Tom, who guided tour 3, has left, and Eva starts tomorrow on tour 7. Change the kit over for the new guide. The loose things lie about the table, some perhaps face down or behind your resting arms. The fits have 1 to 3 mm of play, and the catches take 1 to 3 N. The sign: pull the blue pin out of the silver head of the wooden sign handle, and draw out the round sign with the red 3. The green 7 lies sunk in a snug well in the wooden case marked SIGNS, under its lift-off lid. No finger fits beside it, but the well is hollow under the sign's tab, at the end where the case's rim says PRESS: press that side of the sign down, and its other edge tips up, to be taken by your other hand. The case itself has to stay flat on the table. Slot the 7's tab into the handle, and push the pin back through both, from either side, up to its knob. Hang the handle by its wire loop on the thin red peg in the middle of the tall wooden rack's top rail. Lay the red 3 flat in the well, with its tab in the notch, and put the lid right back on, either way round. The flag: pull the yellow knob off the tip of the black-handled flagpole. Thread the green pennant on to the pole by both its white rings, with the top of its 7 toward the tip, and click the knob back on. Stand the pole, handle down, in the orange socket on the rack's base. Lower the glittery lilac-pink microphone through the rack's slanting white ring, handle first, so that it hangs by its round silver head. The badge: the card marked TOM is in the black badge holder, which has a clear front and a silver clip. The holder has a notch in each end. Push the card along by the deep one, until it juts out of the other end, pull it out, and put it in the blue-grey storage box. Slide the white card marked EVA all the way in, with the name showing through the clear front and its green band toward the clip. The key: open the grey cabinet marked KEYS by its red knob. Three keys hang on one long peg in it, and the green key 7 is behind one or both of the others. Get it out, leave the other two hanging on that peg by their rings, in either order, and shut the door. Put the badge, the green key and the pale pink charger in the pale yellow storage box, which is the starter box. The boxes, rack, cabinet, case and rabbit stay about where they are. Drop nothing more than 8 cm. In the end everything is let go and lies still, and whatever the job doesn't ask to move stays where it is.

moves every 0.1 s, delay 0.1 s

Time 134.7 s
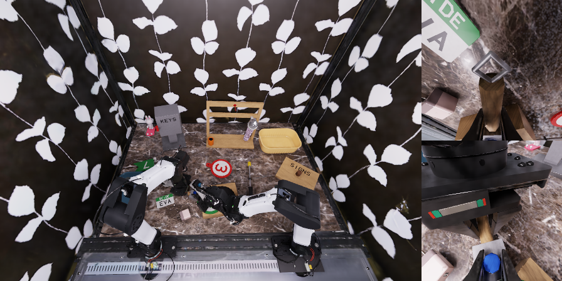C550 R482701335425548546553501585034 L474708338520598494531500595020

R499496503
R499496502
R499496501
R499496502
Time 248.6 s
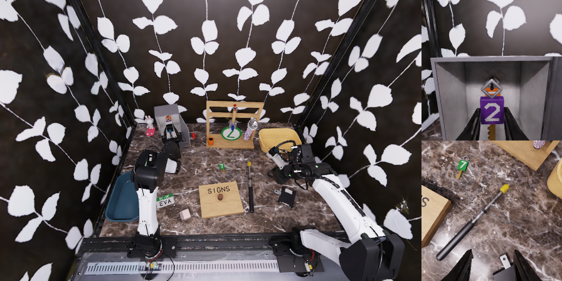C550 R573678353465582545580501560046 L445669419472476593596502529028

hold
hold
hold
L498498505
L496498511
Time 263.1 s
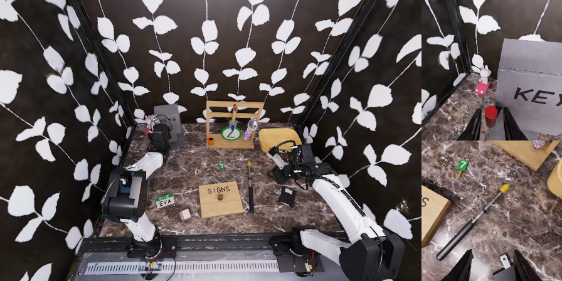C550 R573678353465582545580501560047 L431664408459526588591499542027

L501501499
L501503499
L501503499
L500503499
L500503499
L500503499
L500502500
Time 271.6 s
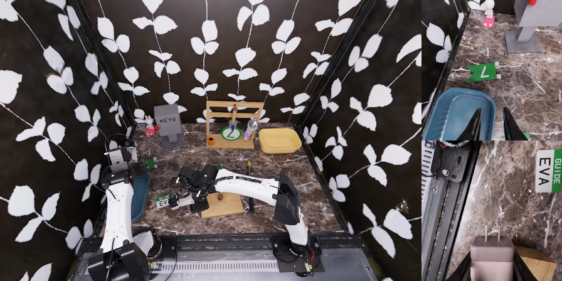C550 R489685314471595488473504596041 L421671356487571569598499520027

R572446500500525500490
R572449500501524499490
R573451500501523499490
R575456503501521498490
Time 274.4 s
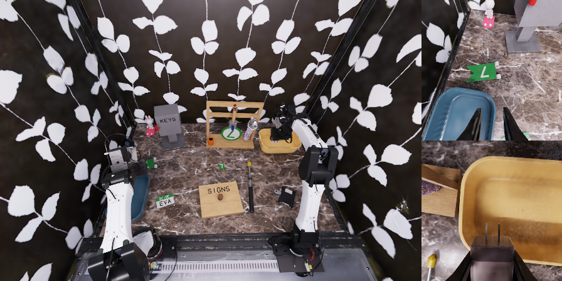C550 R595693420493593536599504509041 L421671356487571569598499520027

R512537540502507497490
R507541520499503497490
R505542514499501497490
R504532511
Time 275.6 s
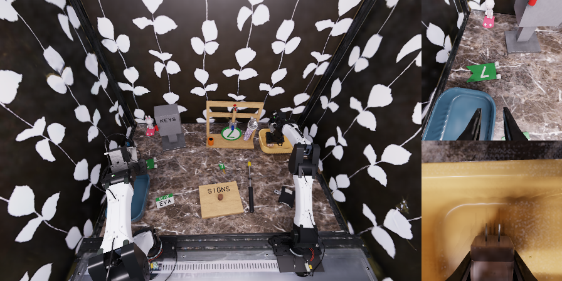C550 R597716428496595532600503504041 L421671356487571569598499520027

R502497506503500499490
R501497505
R500498503
hold
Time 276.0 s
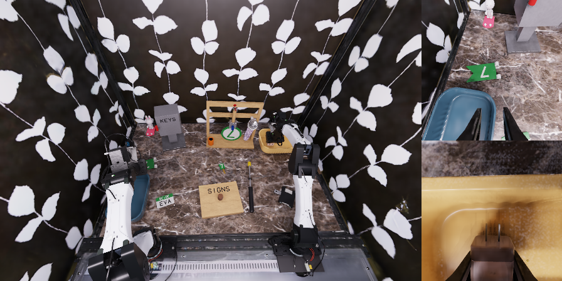C550 R598716429497594534600502504041 L421671356487571569598499520027

hold
R500499500500500500514
R500499500500500500512
R500499500500500500509
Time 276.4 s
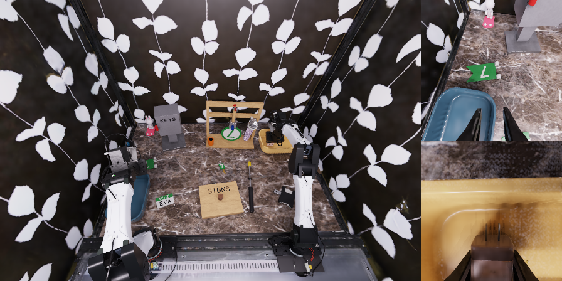C550 R598715430497594534600502504052 L421671356487571569598499520027

hold
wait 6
R500483499501500500500
R501464499503500500500
R501448497505500500500
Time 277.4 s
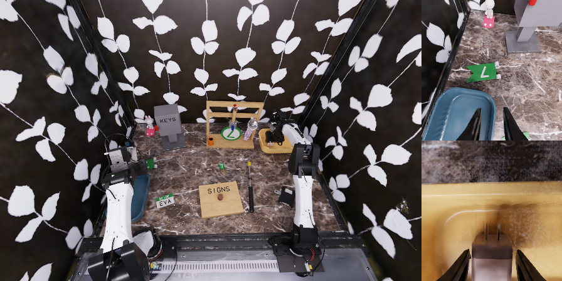C550 R598714430497594535600502504052 L421671356487571569598499520027

R501437495506500500500
R494435475506499500500
R486433460506497500500
R478439441504496500500
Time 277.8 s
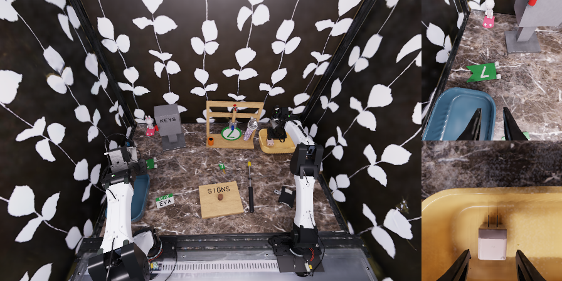C550 R598702423497594535600502504052 L421671356487571569598499520027

R473445439505495500500
R466457438504494500500
R463465438503493500500
R461471441503494501500
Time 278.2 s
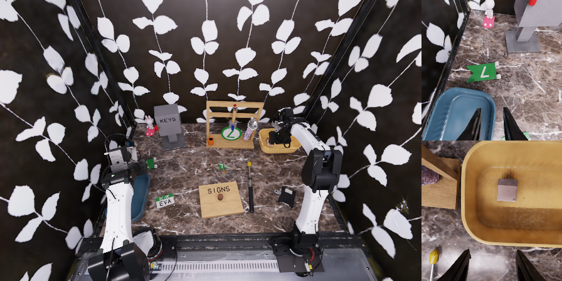C550 R589689402495594535599501510052 L421671356487571569598499520027

R459474443503495501500
R452481447502495501500
R447487450501496502500
R441497456500497502500
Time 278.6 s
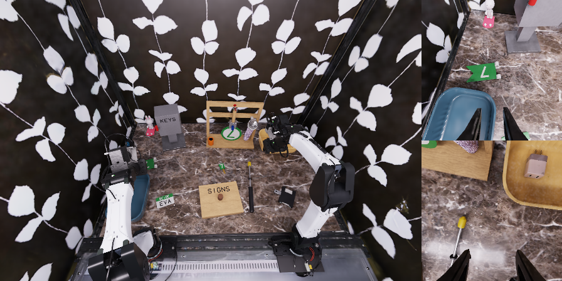C550 R574683385492593535598501519052 L421671356487571569598499520027

R439504460499499502500
R438512472500499501500
R440516482501499501500
R442522498502498501500
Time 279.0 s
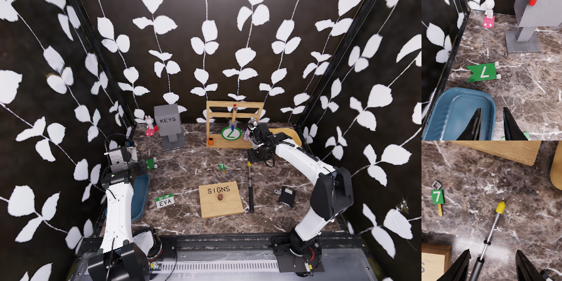C550 R552686374488594533596502527052 L421671356487571569598499520027

R442531509501498501500
R441537521501497500500
R439534530503496501500
R439531534504496502500
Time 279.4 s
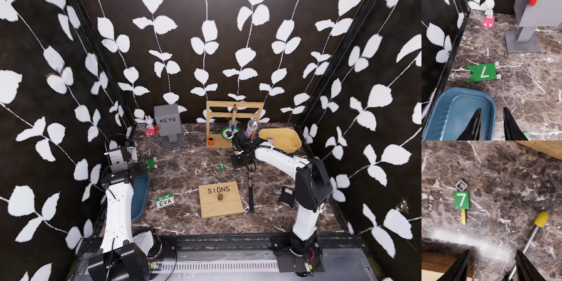C550 R533700377488595529594501534052 L421671356487571569598499520027

R440532533504496502500
R460520521503498501500
R479508510
R495496502
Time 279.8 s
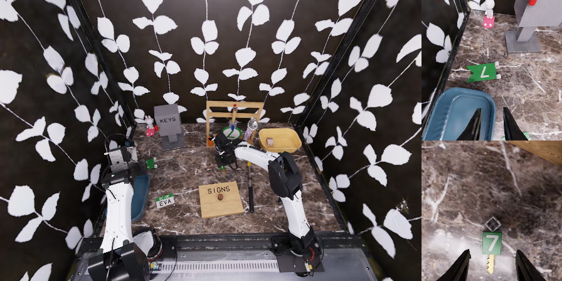C550 R518710384486595529592502538052 L421671356487571569598499520027

R499491502
R500493502
R500494501
R500494501
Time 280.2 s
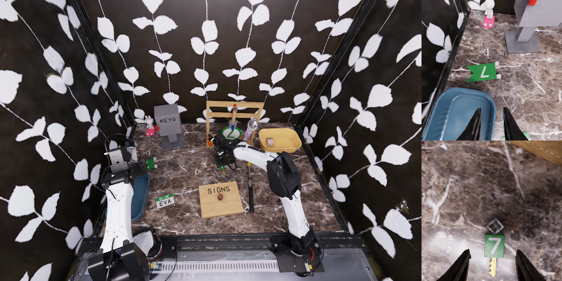C550 R518710384487595530593501538052 L421671356487571569598499520027

R499494500
R499494500
R499494500
R499494500
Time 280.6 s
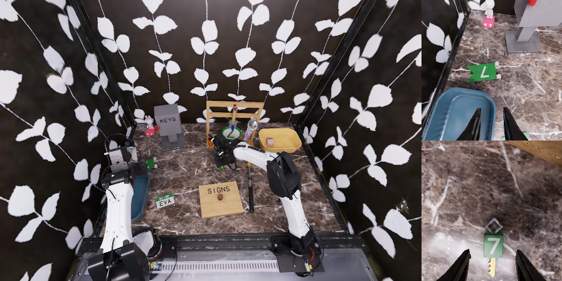C550 R518710384487594530593501537052 L421671356487571569598499520027

R499495500
R499495500
R499495500
R499496500
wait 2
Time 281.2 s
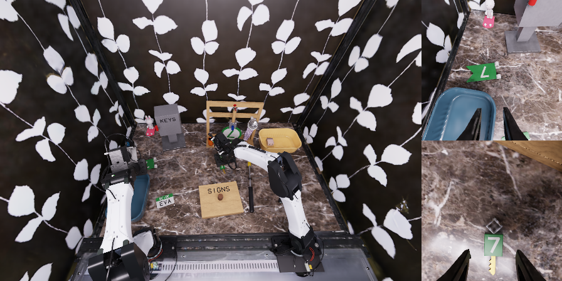C550 R518708385486594531593501537052 L421671356487571569598499520027

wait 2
R502512498500502500500
R504522497500504500500
R504528497500503500500
R504530498
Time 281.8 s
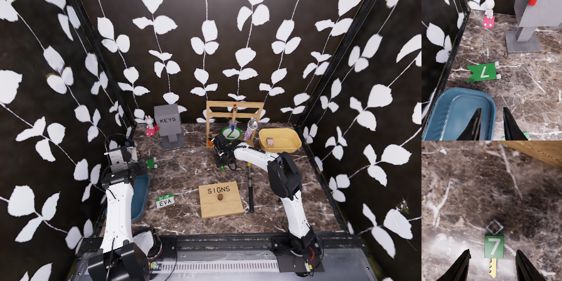C550 R519712384487594531594501535052 L421671356487571569598499520027

R501523501
R501521501
R502519500
R504519497498501498500
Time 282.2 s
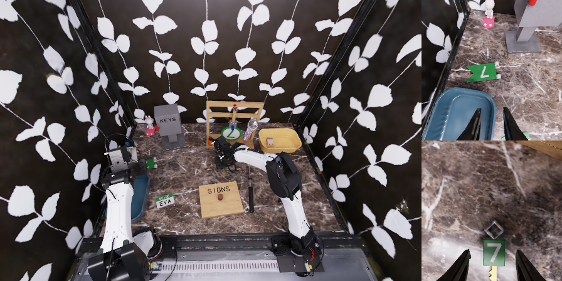C550 R518714385485593534594503535052 L421671356487571569598499520027

R504518497497501498500
R505518496497501498500
R505519496497501497500
R505519495497501497500
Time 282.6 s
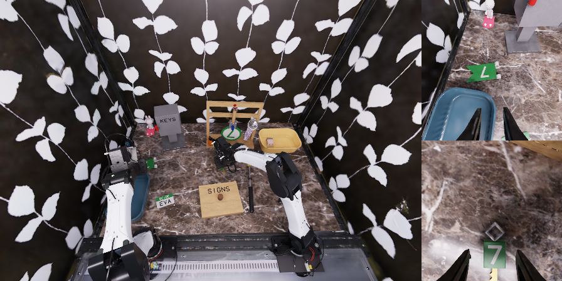C550 R518714385485593534594503535052 L421671356487571569598499520027

R505517496497501497500
R504516496497501498500
R503512497497500498500
R502507498
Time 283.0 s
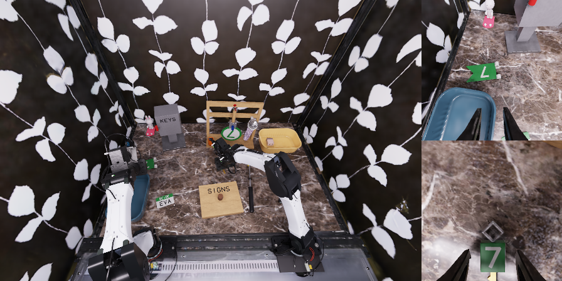C550 R519717384487594532594502534052 L421671356487571569598499520027

R500502500
R500502500
R501501500499500500500
hold
R501501499499501500464
R501501499499501500464
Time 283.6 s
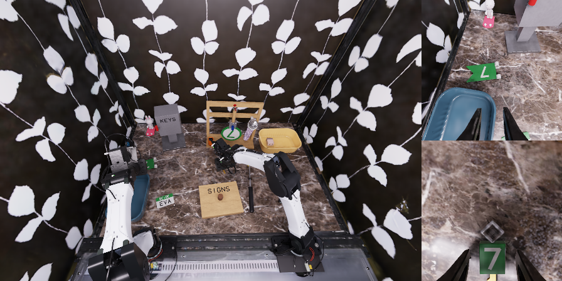C550 R519717384486594532594502534036 L421671356487571569598499520027

R502501499499501500480
R502501499499500500489
R502501498499500500489
R501501498499500500489
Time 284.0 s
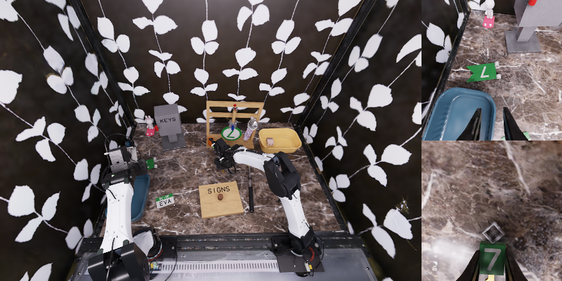C550 R519717384486594532594502533027 L421671356487571569598499520027

R501501498
R501501498
R501501498
R500501498
R500501498
R500501498
R501501498
R501501498
R501501498
R501501498
R501501498
R501501498
R501501498
hold
R501501499
R501501499
R501489498
R502476498
R502465499499500499490
R502454499
R497455505503500502490
R492458512507500505490
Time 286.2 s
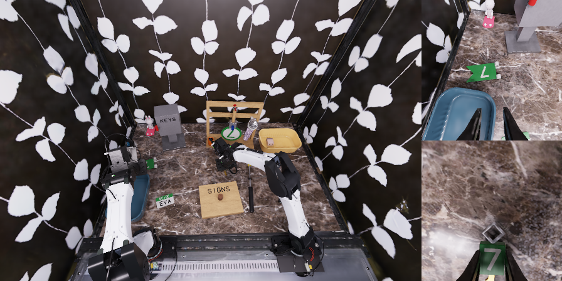C550 R522715380492597524594499533027 L421671356487571569598499520027

R490462515509500506490
R488463517510500507490
R487462518511500507490
R486462519511500507490
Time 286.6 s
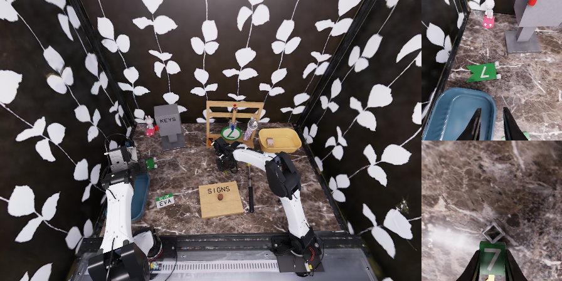C550 R522715379493597523594499533027 L421671356487571569598499520027

R487462519511500508490
R487462520511500508490
R488466518510500507490
R490476514508500505490
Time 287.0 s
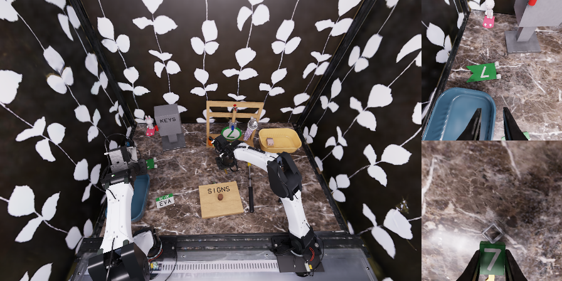C550 R520708382489595528594501533027 L421671356487571569598499520027

R495491508504500502490
R500503502
R502506500
R502506499
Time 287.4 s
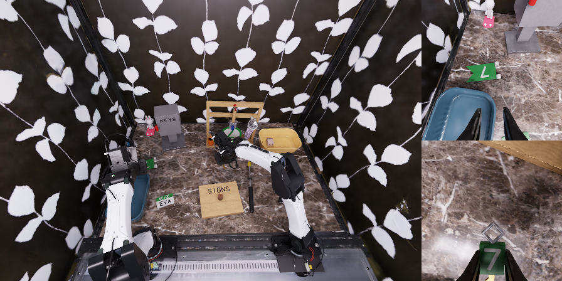C550 R518704384486594532594503533027 L421671356487571569598499520027

R501506499
R501506499
R501505499
R502505500
R501505499
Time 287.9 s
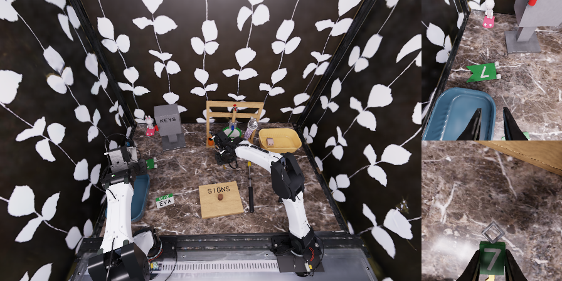C550 R519704384486594532594502533027 L421671356487571569598499520027

R501505499
R500505499
R501505499
R501505499
R501504499
R500503499
R500502499
hold
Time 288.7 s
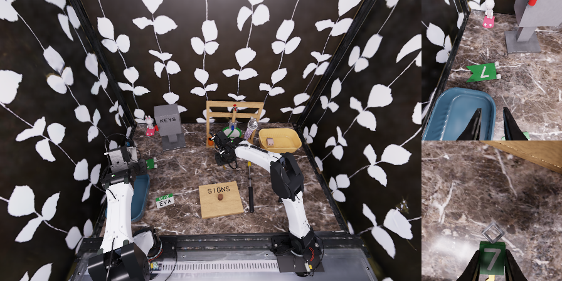C550 R519705384487594532594502533027 L421671356487571569598499520027

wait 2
R518479496499501499490
R535457492498502499490
R553437484495503497490
R562419479494504497490
